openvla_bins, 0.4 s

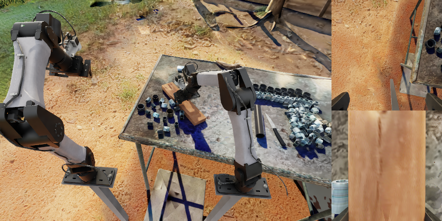R 92 -60 1018, -27 36 89, 86 -33 39, 76. L -342 -139 698, 2 23 97, 100 5 -4, 92. Camera 745, 0 -66 -75

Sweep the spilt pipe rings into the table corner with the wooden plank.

99 141 116 128 128 128 139 128 128 128 128 128 128 255
